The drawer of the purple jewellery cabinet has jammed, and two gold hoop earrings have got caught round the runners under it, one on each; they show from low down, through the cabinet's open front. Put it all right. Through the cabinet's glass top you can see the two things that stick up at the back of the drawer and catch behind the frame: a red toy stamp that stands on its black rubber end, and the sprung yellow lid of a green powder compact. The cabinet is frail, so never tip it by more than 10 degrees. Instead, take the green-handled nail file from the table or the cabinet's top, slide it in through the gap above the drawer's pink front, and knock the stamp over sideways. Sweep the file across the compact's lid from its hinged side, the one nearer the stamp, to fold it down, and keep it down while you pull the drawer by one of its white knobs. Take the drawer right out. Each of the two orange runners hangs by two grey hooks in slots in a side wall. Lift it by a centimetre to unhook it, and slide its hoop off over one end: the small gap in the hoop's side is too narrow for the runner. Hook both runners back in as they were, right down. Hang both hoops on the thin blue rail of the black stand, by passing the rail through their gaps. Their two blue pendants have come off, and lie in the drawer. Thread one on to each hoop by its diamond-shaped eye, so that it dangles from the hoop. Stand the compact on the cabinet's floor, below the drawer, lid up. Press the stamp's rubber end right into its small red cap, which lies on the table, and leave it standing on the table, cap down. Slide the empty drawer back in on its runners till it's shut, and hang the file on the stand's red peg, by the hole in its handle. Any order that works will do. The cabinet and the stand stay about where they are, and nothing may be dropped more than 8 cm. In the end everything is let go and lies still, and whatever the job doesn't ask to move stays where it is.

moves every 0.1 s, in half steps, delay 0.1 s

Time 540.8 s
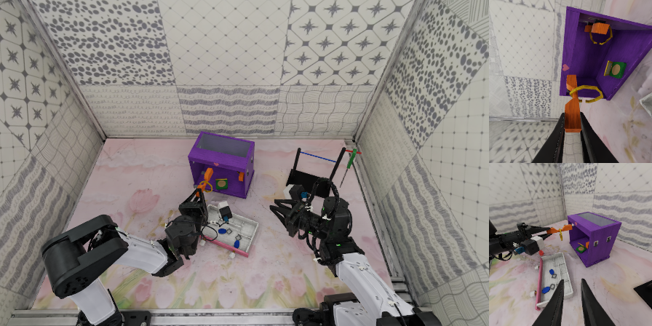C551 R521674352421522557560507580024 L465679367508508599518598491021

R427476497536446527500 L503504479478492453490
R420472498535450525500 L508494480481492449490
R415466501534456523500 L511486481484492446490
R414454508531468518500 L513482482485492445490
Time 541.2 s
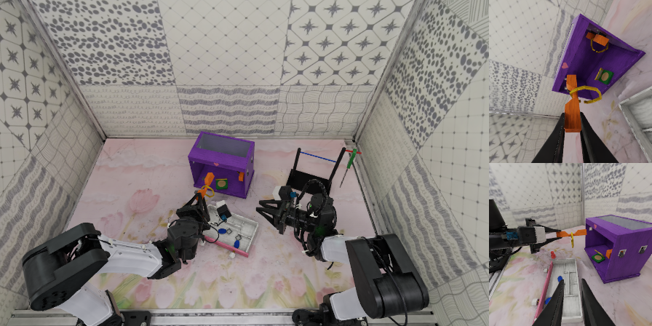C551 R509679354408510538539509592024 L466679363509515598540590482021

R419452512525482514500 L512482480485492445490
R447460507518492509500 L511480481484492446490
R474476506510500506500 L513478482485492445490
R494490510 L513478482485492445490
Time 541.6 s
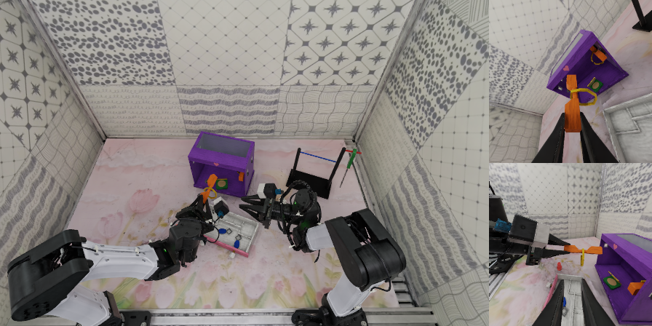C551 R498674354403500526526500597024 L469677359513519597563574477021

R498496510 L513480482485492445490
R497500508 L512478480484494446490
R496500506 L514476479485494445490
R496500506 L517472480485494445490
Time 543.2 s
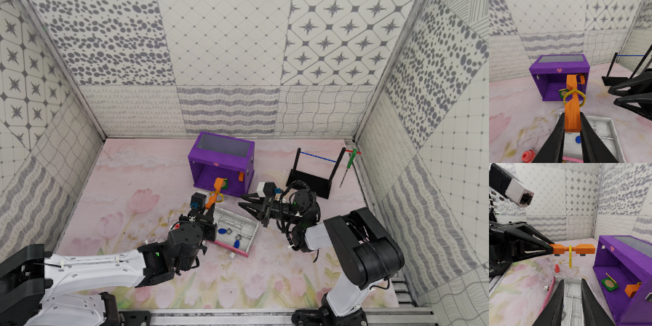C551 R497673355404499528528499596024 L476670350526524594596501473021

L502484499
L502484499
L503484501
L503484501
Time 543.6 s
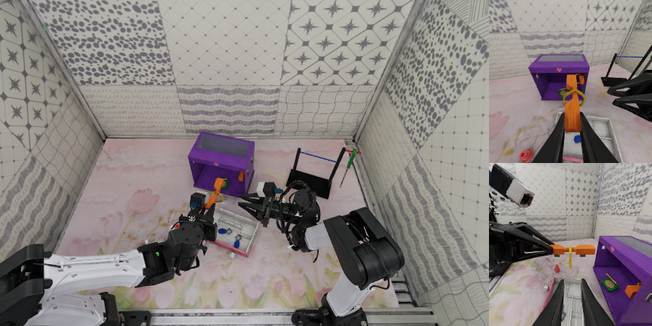C551 R497673355404499528528499596024 L476670350526524593596500473021

L503484501
L503484501
L503484501
L502486499
L500490500
hold
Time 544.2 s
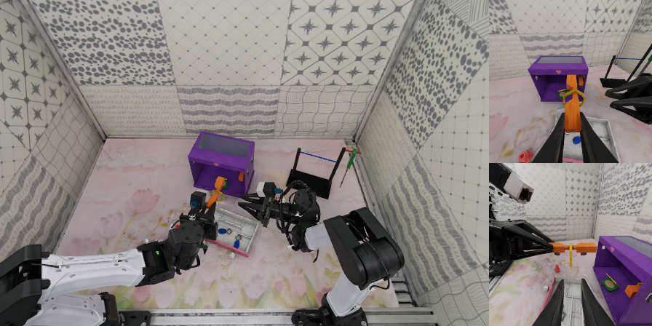C551 R497673355404499528528499596024 L476668350527524593596499473021

hold
hold
hold
hold
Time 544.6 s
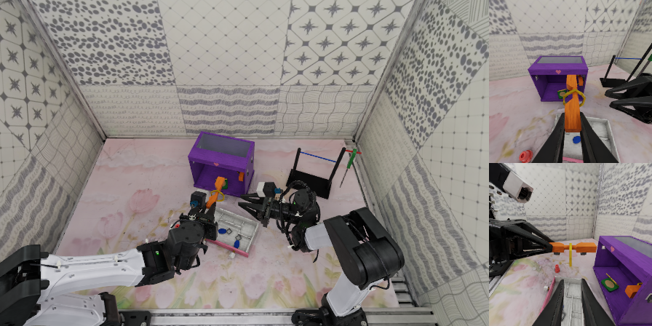C551 R497673355404499528528499596024 L476668350527524593596499473021

R484500504
R466502508499500498500
R455502509
R459504512495504496500
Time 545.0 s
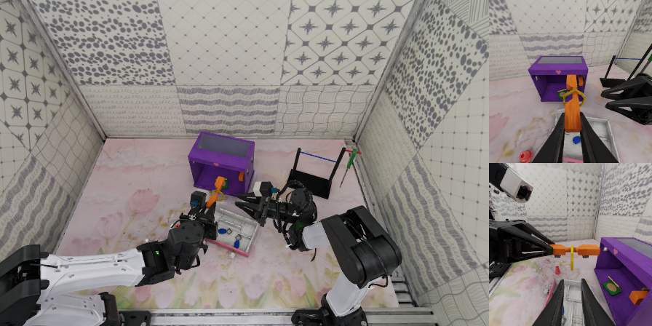C551 R494672356404498527527499596024 L476668350526524593596499473021

R471510513495506496500
R478512514495506494500
R481514512495504496500
R483514511495504496500
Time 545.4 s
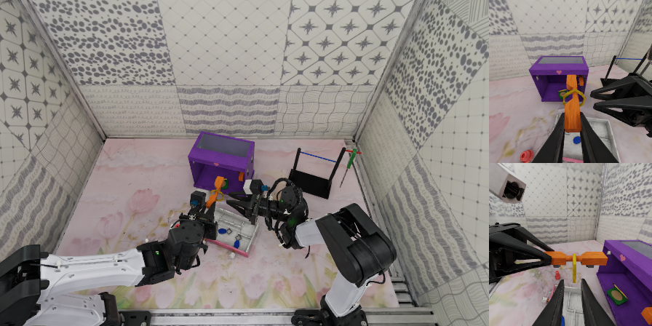C551 R488672357404499527527500596024 L476668350526524594596500473021

R487512509
R486512507
R486508507
R484510508
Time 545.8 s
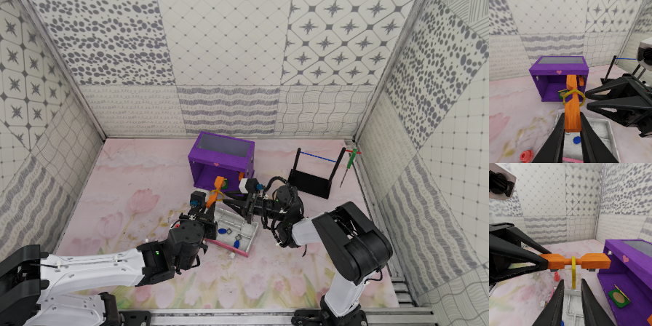C551 R485672358404500528528500596024 L476668350526524594596500473021

R490508507
R496510505
R501508502
R501508502
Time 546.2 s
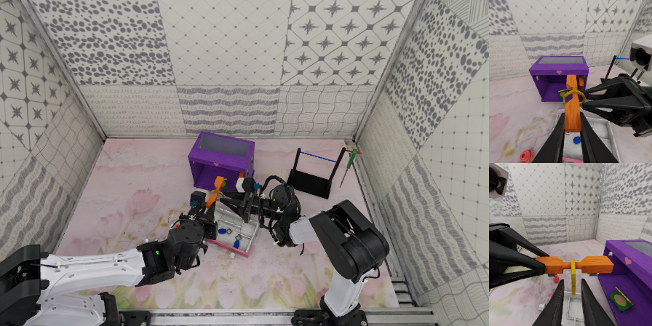C551 R483672358404500528528500596024 L476668350526524594596500473021

R501508502
R500508500
R500508500
R500508500
R502508499
R502508499
R500506500
R500506500
R502506499
R502506499
R500506500
R500504500
R502506499
R502506499
R502506499
R502504499
R502506499
R500504500
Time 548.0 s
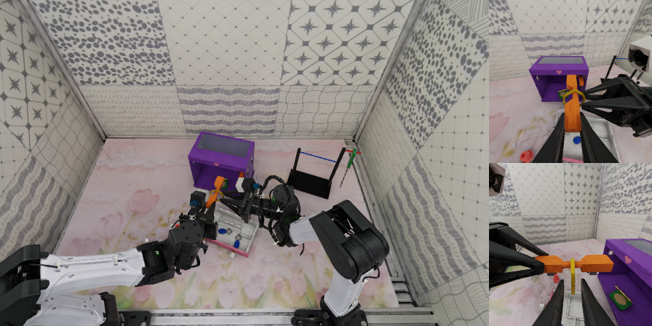C551 R483673358404501529529501596024 L476668350526524594596500473021

R500504500
R502504499
hold
hold
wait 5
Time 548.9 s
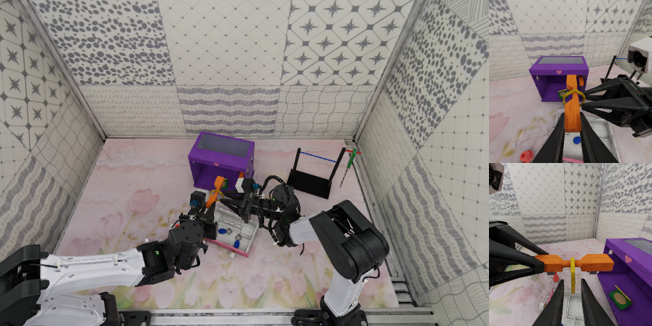C551 R483673358404501529529501596024 L476668350526524594596500473021

hold
hold
R500500500500500500476
R500500500500500500476
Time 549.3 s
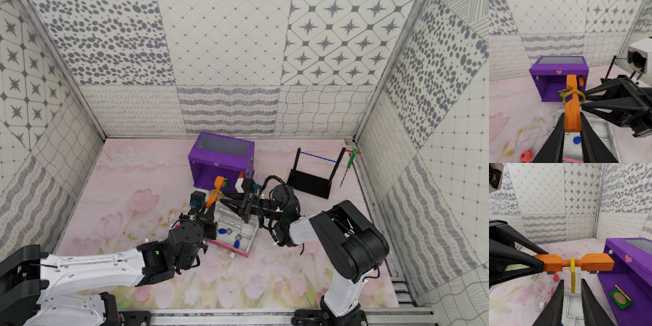C551 R483674358404501529529501596016 L476668350526524594596500473021

R500500500500500500492
hold
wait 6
R498492501498492496496
R497484504499486494496
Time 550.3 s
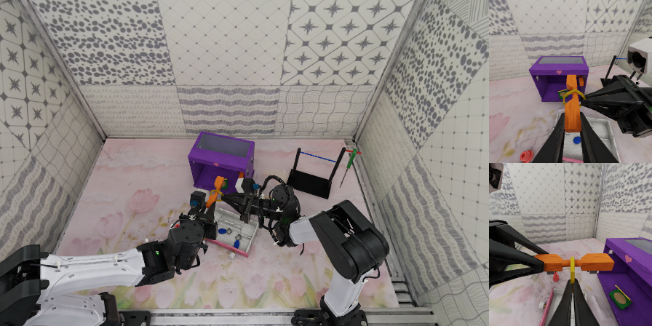C551 R483674358404502529529501596004 L476668350526524594596500473021

R496478505497480490496
R495470503497476490496
R498474496498480492496
R500480491500486496496
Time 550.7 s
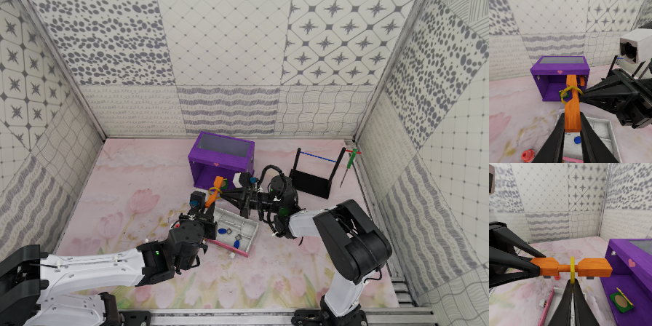C551 R482672360403506522522501598004 L476668350525524594597500474021

R501488488499490498496
R502486490501494502496
R501484493503494501496
R501484493504494503496
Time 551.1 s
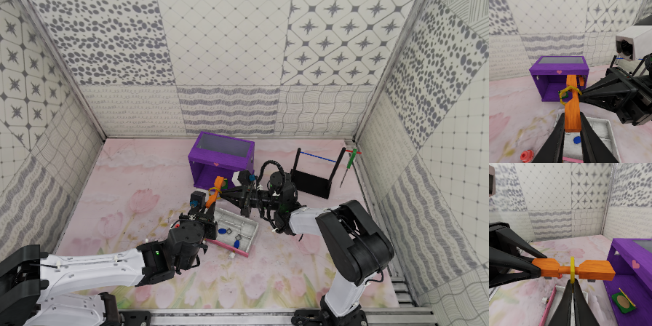C551 R482672360402508519519502598004 L476668350526524594596500474021

R502482495504494503496
R501482493504494503496
R502484495
R502484495
R502482495
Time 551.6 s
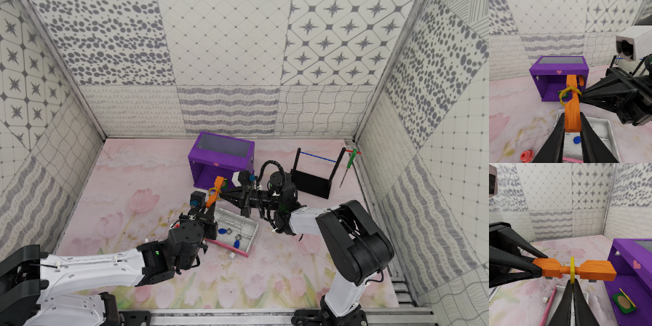C551 R482672360402508518518502598004 L476668350526524594596500473021

R503482496
R503484496
R501482497
R501484497
R504474498509496504496
R505464497513496507496
R505464497513496507496
R504466498513496507496
R504468498513496507496
R504468498512496505496 L497504499
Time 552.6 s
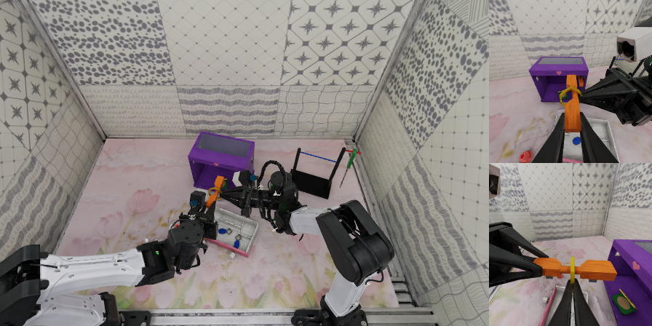C551 R482672360402508518518502598004 L476668350526523594596499473021

R504470498510496506496 L497504499
R504472498510496506496 L499504498
R502472499510496506496 L499504498
R502472499509498504496 L497504499
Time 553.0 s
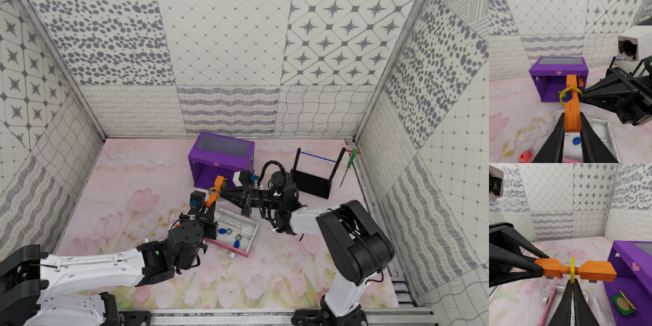C551 R482671360402507517517501598004 L476668350526523594596499473021

R502474499509498504496 L497504499
R502474499509498504496 L497504499
R502474499509498504496 L499504498
R502474499509498504496 L499504498
R502474499509498504496 L497504499
R502474499509498504496 L497504499
R502476499507498505496 L499504498
R502482499506498504496 L497504499
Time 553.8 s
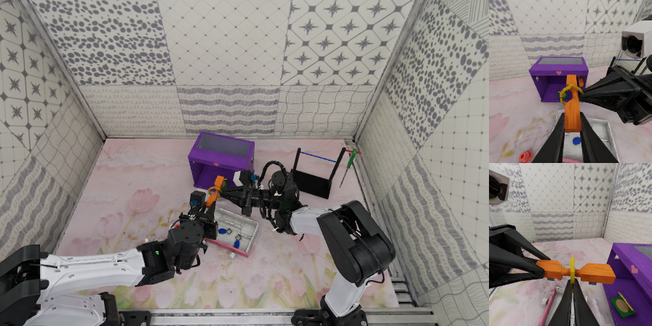C551 R483669359402506517517499599004 L476668350526523594596499473021

R500490500 L497504499
R500496500 L497504499
L497504499
L499504498
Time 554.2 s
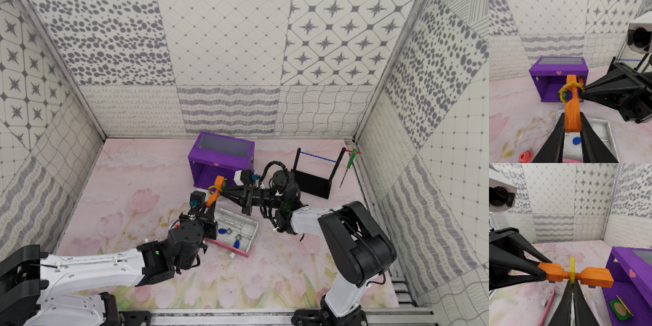C551 R483668359401504516516497599004 L476668350526523594596499473021

L499504498
L497504499
L497504499
L497504499
L499504498
R498506501496502497496 L499504498
R496512502494502496496 L497504499
R494516501491504496496 L497504499
R495516503491504496496 L497504499
R497516504491504496496 L497504499
R496514502494504496496 L499506498
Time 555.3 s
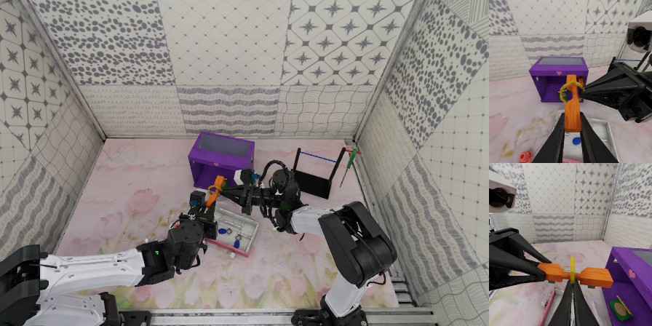C551 R483668359401505516516498599004 L476668350526523594596499473021

R496512502494504496496 L499506498
R496512502494504496496 L499506498
R496512502494502496496 L499506498
R496510502495502498496 L499506498
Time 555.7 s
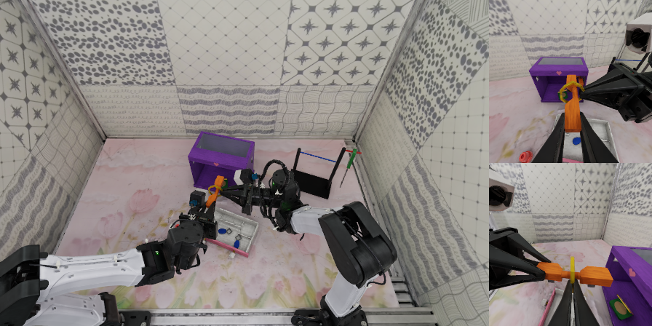C551 R483668359402505517517498599004 L476668350526523594596499473021

R496510502 L499506498
R496510502495502498496 L497504499
R496510502496502497496 L498504501
R496510502496504497496 L498504501
R496510502495504498496 L498504501
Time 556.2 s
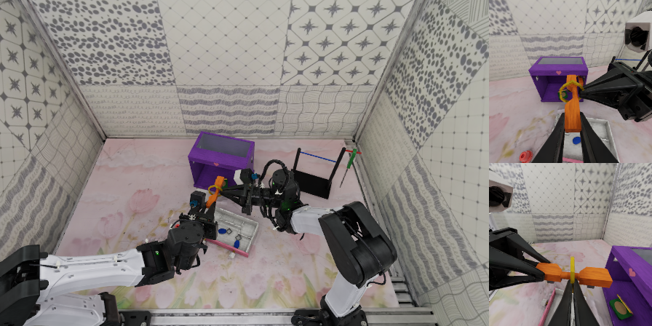C551 R483668360402505517517498599004 L476668350526524594596499473021

R496510502495502498496
R496510502495502498496 L498504501
R496510500
R496510502
R496510502
R496516500494502496496
R496520500490504494496
R496520500490504494496
R496518500491502496496
R496514500494502496496
R495512498494502496496
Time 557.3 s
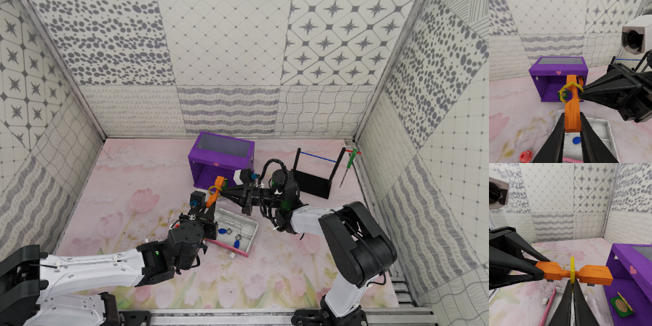C551 R483669360402506517517500599004 L476668350526524594596499473021

R496512500494502496496
R496512500494502496496
R495510498
R496510500
